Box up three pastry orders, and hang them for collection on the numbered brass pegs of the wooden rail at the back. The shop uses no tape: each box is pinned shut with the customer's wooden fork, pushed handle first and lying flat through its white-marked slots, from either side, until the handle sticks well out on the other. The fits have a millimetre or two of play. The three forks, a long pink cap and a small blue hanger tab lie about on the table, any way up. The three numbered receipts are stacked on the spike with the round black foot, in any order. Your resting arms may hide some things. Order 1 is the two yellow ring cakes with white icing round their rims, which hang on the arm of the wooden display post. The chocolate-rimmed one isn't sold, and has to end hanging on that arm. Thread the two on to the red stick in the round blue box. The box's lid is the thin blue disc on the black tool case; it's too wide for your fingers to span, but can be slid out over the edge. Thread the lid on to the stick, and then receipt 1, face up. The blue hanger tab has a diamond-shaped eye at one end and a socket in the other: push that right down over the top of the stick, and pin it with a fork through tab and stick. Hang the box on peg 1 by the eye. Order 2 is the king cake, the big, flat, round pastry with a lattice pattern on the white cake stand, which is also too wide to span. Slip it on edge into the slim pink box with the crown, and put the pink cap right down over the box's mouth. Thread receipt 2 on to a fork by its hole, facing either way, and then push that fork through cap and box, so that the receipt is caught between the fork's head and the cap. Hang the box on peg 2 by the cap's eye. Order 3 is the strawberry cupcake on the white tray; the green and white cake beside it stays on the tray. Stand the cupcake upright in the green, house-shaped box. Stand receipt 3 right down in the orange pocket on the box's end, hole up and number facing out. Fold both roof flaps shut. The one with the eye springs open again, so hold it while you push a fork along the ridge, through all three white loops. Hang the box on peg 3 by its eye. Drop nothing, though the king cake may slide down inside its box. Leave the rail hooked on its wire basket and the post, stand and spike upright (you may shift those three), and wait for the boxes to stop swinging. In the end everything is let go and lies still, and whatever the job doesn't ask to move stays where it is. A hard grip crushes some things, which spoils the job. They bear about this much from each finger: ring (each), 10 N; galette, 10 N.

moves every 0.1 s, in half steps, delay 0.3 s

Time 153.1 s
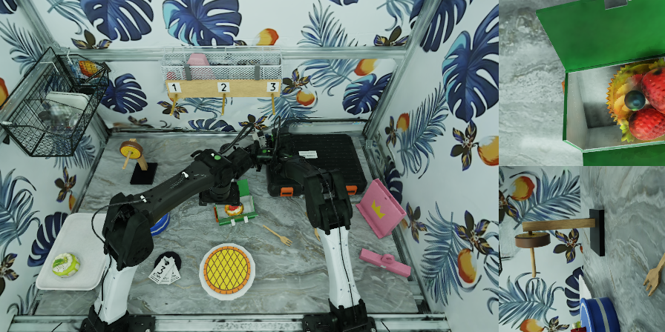C551 R482691415405522522522598495012 L470692366488597520599512503065

L434476445472530497500
L441476447473528495500
L440476443472530494500
L439480436471530492500
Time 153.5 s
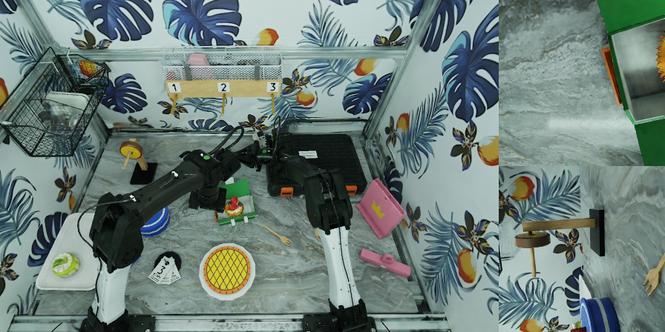C551 R482691415405522522522598495012 L460694359485598508598516488056

L443480438473528491500
L442480433471528490500
L445480431470530488500
L448482431473526488500
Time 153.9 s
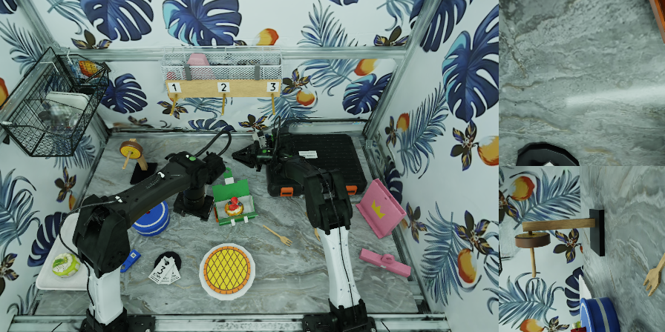C551 R482691415405522522522598495012 L450695352483599496595515474056

L452484426470526485500
L452488420468526485500
L456488425468524485500
L459490425469522484500
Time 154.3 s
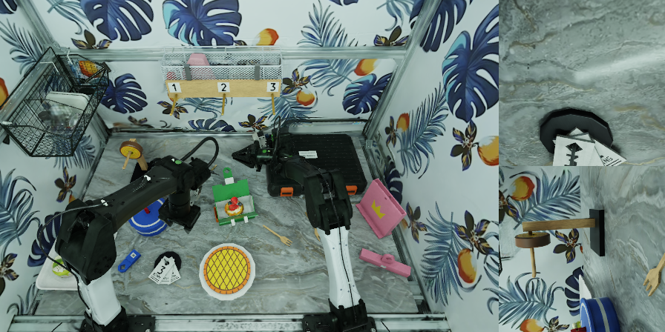C551 R482691415405522522522598495012 L441695343483598486592510461056

L465492430474518483500
L468490431478514482500
L480486449485510484500
L489492463489506486500
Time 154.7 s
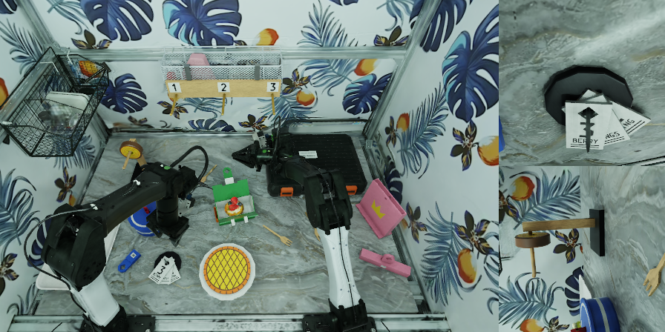C551 R482691415405522522522598495012 L433698334484595473587501451056

L493498472493502488500
L493504472496498488500
L498496481497498487500
L503494488500498487500
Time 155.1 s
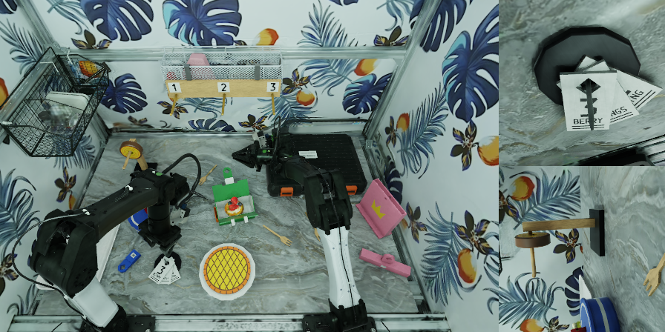C551 R482691415405522522522598495012 L429699328484593468585496447056

L505494491500498487500
L503500485499496488500
L503498485499496488500
L503494485497496490500
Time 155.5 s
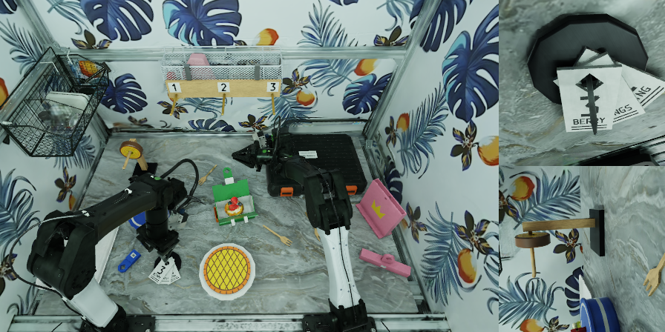C551 R482691415405522522522598495012 L428702326485593467585495447056

L503492485497498490500
L504488486497498490500
L504486486498498491500
L505484491500496490500
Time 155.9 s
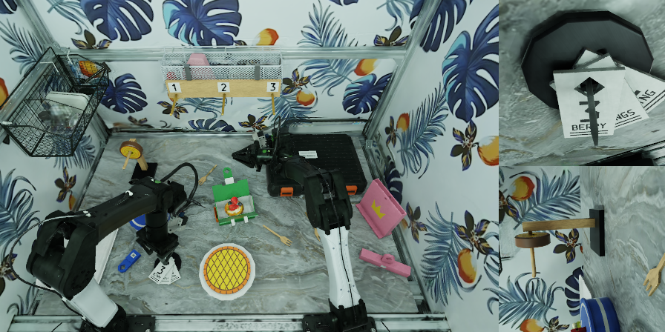C551 R482691415405522522522598495012 L428704325485593466585495447056

L505484491500496490500
L505484491498496491500
L505482491498496491500
L505484491498498491500
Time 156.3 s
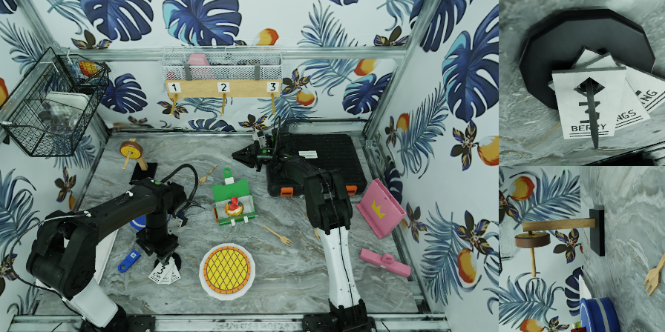C551 R482691415405522522522598495012 L427704325485593466585495447056

L503488490496498495500
L501494492
L501498494
hold
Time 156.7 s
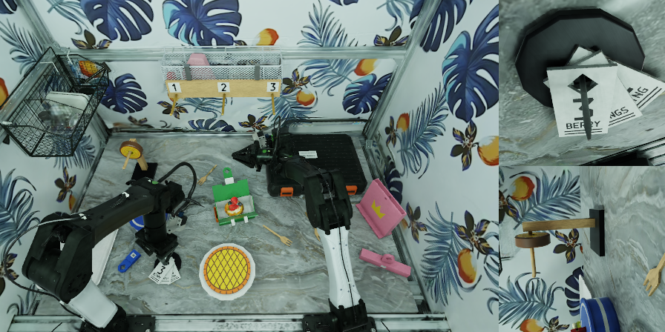C551 R482691415405522522522598495012 L428702324489594467585492449056

hold
hold
hold
hold
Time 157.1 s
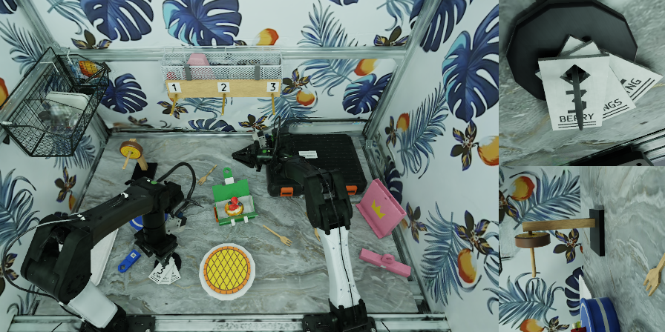C551 R482691415405522522522598495012 L428702323489593465586491449056

hold
hold
hold
hold
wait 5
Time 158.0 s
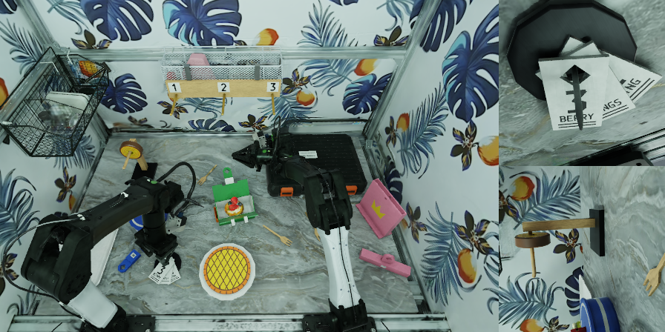C551 R482691415405522522522598495012 L428702323489593465585491449056

hold
L502514506503500498500
L504526512508500497500
L502546506508500497500
L499558496
L497548492
L499542493
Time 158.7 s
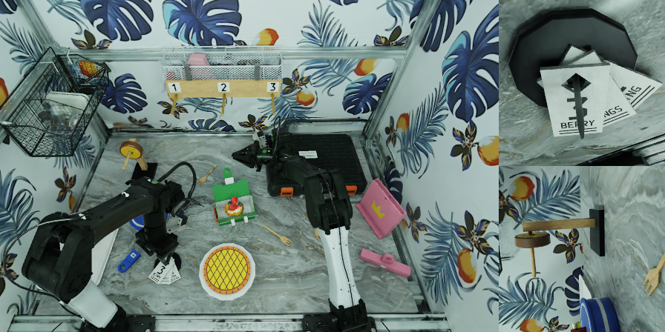C551 R482691415405522522522598495012 L429704325490594467585491449056

L499536493503498498500
L496536488
L497532487500500500500
L499528488
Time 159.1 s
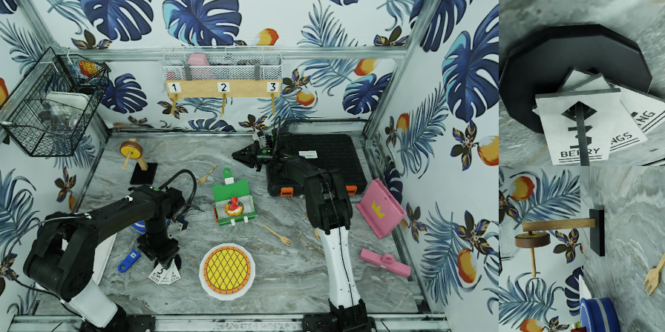C551 R482691415405522522522598495012 L428710323490594467585491449056

L499526488
L497520490
L497520490497498500500
L497520490
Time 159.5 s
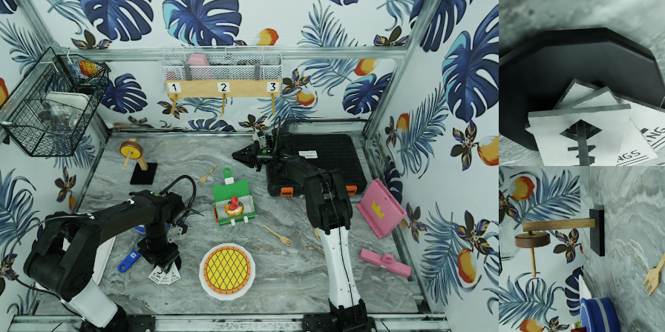C551 R482691415405522522522598495012 L428713321490594467585491449056

L497520487
L496516485496500501500
L499512488
L500510490
